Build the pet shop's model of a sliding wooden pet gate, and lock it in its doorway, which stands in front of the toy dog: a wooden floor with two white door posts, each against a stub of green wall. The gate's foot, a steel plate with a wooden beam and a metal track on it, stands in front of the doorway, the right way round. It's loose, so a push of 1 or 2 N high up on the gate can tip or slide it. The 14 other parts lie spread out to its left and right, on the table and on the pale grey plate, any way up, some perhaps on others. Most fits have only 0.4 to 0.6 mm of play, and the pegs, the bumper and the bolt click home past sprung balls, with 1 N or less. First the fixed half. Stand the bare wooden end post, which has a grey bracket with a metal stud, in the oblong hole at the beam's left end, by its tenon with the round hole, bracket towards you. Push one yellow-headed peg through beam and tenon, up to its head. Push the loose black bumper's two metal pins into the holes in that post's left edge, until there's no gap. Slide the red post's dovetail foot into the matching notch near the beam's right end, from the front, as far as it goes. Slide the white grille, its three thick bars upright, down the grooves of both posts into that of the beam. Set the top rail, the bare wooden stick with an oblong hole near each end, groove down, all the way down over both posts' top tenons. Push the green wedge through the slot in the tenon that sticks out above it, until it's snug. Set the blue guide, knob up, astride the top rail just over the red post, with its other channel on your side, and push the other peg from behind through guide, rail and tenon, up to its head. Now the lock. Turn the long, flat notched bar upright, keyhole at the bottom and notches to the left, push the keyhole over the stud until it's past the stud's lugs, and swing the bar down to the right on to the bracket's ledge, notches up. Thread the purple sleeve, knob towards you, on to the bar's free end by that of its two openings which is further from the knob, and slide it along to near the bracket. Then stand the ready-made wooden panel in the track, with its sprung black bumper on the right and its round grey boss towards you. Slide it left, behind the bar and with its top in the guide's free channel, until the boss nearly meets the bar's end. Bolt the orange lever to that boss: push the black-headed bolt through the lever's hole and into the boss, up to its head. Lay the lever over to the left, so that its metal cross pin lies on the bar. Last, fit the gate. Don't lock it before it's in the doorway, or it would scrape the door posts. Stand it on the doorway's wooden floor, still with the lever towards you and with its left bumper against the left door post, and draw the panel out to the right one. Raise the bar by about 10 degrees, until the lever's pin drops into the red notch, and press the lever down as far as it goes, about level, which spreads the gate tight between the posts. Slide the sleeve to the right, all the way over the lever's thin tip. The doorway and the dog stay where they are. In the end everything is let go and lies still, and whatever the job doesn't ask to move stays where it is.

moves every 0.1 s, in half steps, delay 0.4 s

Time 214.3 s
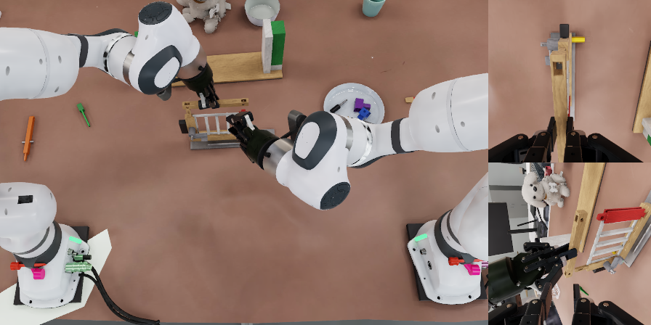C566 R488740384446547570520588457028e616639327 L478758409526596501493501600014e384641336

R477510502
R479512503
R484506501
R483506498
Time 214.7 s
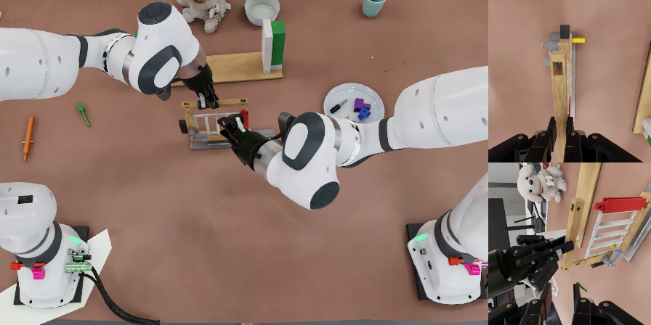C566 R484741384444547569520588456028e612640330 L478758409526596501493501600014e384641336

R483508498498498499500
R484508501
R490504502
R495500502
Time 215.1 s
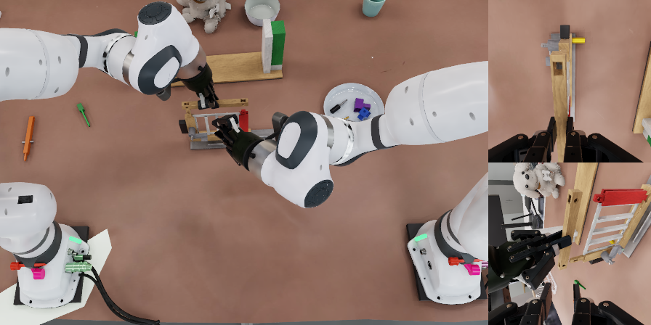C566 R481743384444547568520587456028e609641332 L478758409526596501493501600014e384641336

hold
hold
L500506500
L499510502
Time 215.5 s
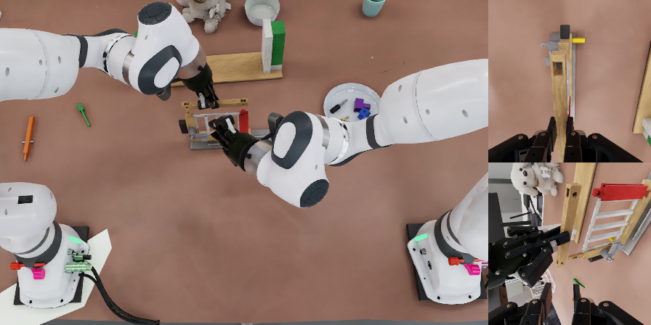C566 R479744384444548567521587455028e608641333 L478758409526596501493501600014e384641336

L501512503500502500490
L503512504
L504510502
L504510502
L502510501
L501510503
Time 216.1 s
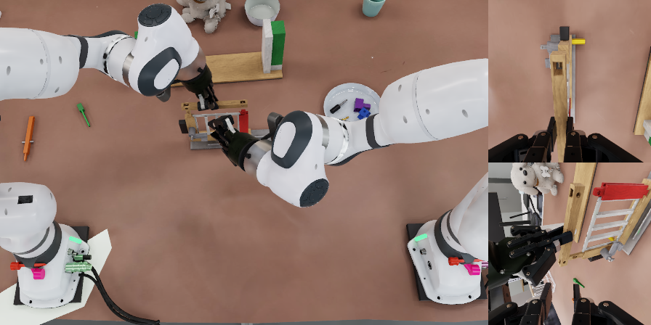C566 R479744384444548567521587455028e607641333 L478760409526597501494501600014e384641337

L501506503
hold
hold
hold
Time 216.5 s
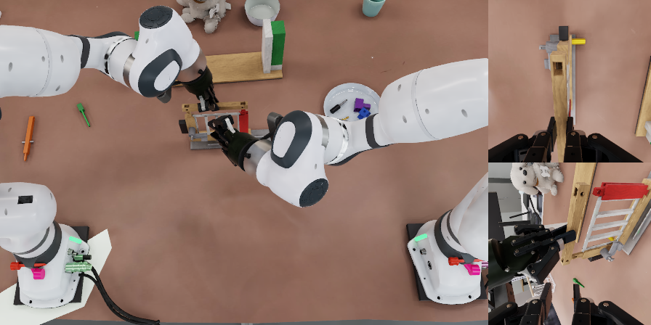C566 R479744384444548567521587455028e607641333 L478761409526597501494501600014e383641338

L502506501
L500510500
L500512500
L500512500
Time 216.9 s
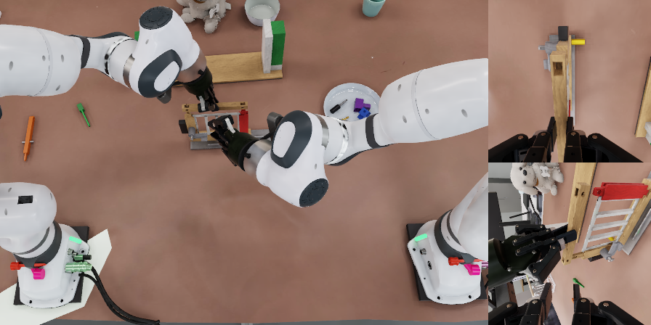C566 R479744384444548567521587455028e607641333 L478761409526597501494501600014e383641339

L500512500
L500512500
L499512502
L500512500
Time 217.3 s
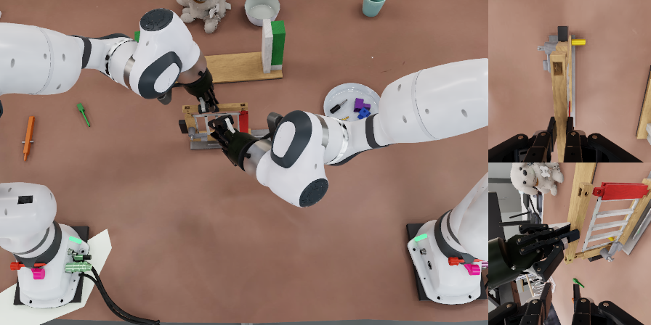C566 R479744384444548567521587455028e607641333 L478763409526597501494501600014e383642341

L500512500
L500512500
L500512500
L499512502
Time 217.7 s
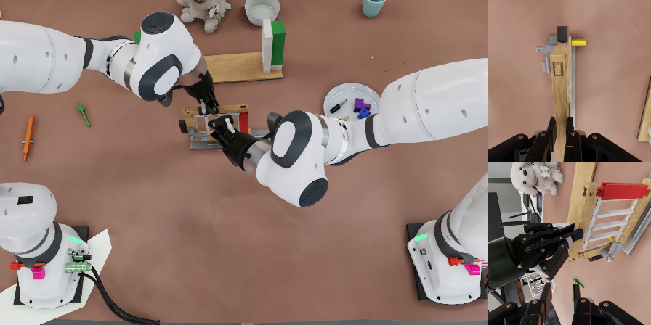C566 R479744384444548567521587455028e607641333 L478766409526597501494501600014e383642343

L499512502
L500510500
L500510500
L500508500
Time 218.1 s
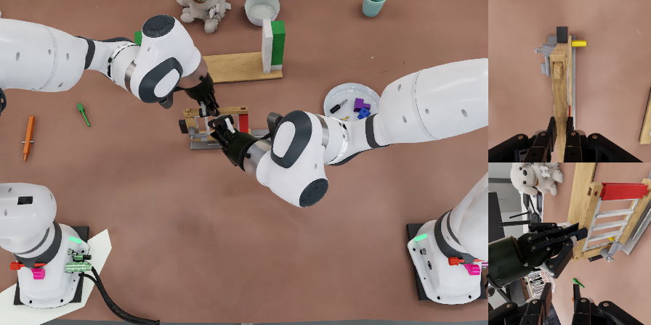C566 R479744384444548567521587455028e607641333 L478768409526597501494501600014e383643345

L500506500
L498504499
L498504499
L498504499
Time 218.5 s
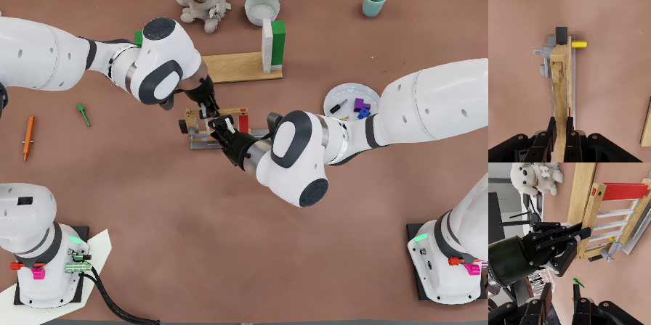C566 R479744384444548567521587455028e607641333 L478770409526596501494501600014e383643347

L498504499
L498504499
L498504499
L498504499
L498504499
L498504499
L498504499
L498504499
L498504499
L498504499498500499514
L498504499498500499510
L499504497500502500510
hold
L502496501
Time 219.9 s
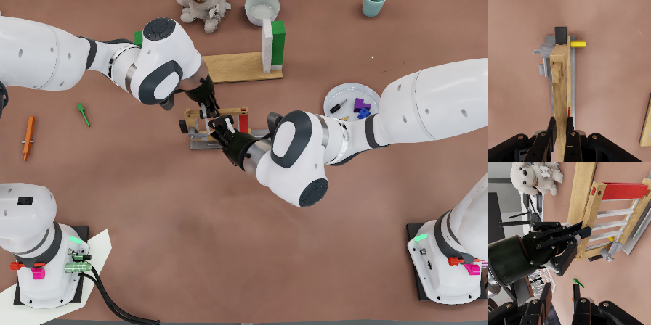C566 R479744384444548567521587455028e607641333 L478770410526596501494500600014e383643347

hold
hold
hold
hold
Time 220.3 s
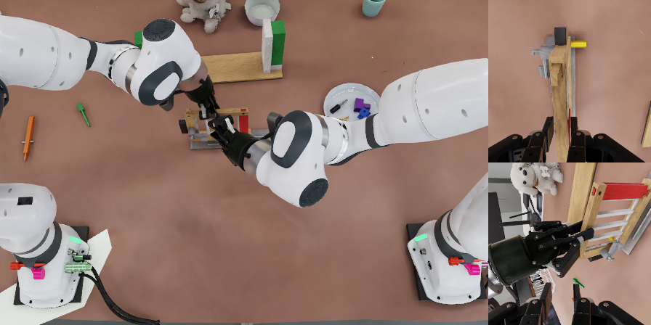C566 R479744384444548567521587455028e607641333 L478770409526596501495501600024e383643346

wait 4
R510504507492512507500 L493478501
R522506514485524512500 L488458501
R529508517484530514500 L478438500
R531504514483530516500 L474436498498502499500
R531502514483528516500 L456452507497510496500
R533504514484528514500 L444464514497516496500
R532504516484530514500 L435478519497518496500
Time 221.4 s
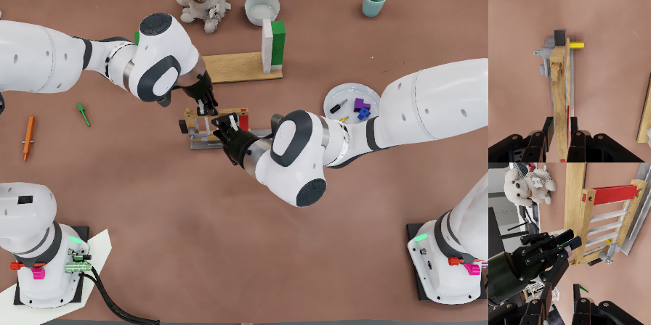C566 R482745387450551570507583445028e608641333 L476763410526597501495500600024e383642339

R531506514486530515500 L436480517497520496500
R531504514485530517500 L434488516498520495500
R533506514485530517500 L431494517498518495500
R532504516486530515500 L431504517498518495500
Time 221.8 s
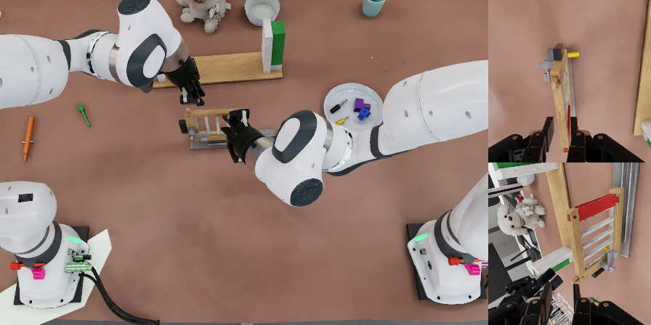C566 R487746390458554573488576437028e609641332 L467755412527596498502501600024e383640328

R532504516486530515500 L433504518499520497500
R531504514487532516500 L432508519499520497500
R533504514487532516500 L433510518499520497500
R533504514487530516500 L433514518497520496500
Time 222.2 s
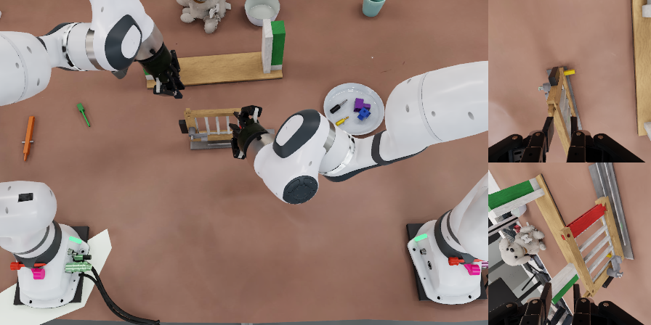C566 R494748393469559575462564433028e610641332 L452753415530595492518503598024e381639325

R531504514487530516500 L435516519497520496500
R532504516487532516500 L434518520497520496500
R531506514487532516500 L436518521498518495500
R530504515489530517500 L435520519498518495500
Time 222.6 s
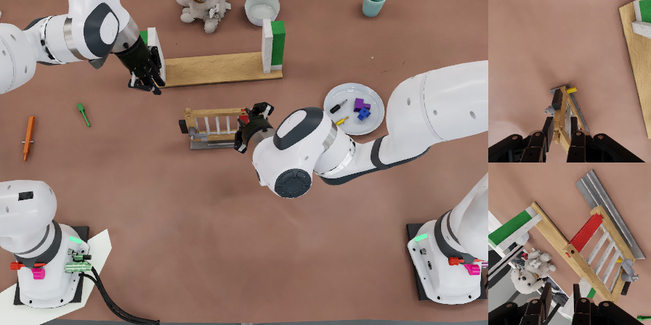C566 R500750396479564574440552439028e610641332 L437754419530595487532503595024e379639327

R530504515489530517500 L436522519499520497500
R531506514490532515500 L436524519499520497500
R531504514490532515500 L438524520497518496500
R530504515492532516500 L435526519497518496500
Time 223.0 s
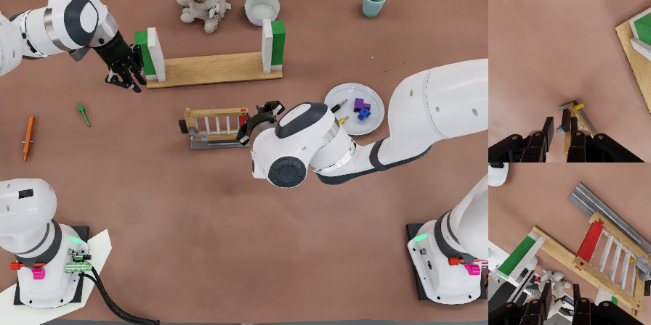C566 R506751400488568572422538451028e611640332 L424758423531593482545503589024e377639332

R530504515491532518500 L436526519499518497500
R530504515490532515500 L439528519499518497500
R531504514490532515500 L437532518497518496500
R530504515492534516500 L438534520497518496500
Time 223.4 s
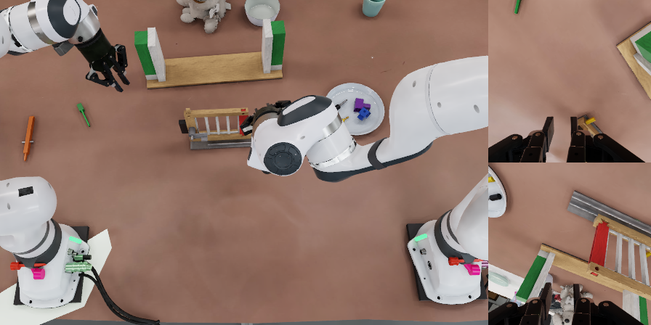C566 R512752403496573568408524468028e612640332 L410763426530593476557503582024e373640339

R531506514492534516500 L440532521497518496500
R531504514493532514500 L441534519499518497500
R530504515493532514500 L440536517499518497500
R530504515493534514500 L442540518499518497500
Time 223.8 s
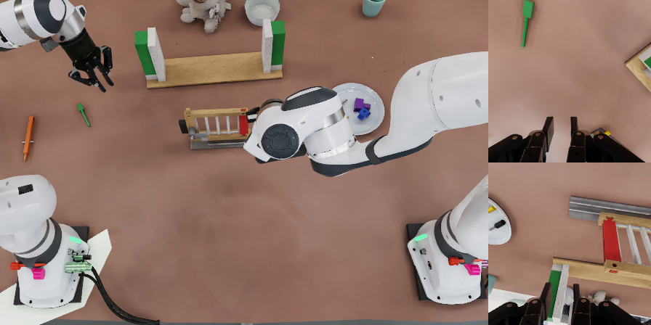C566 R518754406503577563401511490028e612640333 L398769430528592472567502574024e369642347

R529504514492534516500 L444542519497516496500
R529504514493532514500 L446544518497516496500
R529506513493532514500 L447548516499516497500
R528504512494532512500 L455546513499514497500
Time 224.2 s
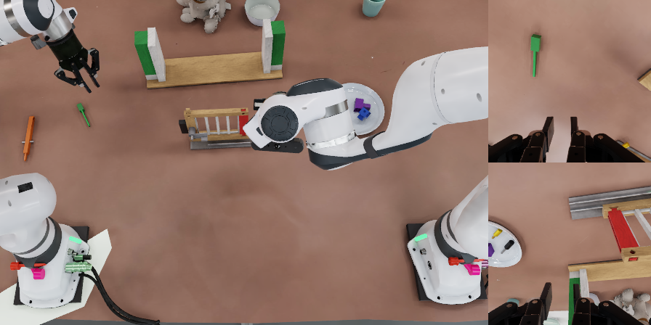C566 R525755409509582557401500515028e613640333 L385776433526591468576501565024e363646356

R524502510495526511500 L465540511499510497500
R519500507495520509500 L472534511499508497500
R512502504499512506500 L483520507
R510500503500510504500 L487516507500504500500
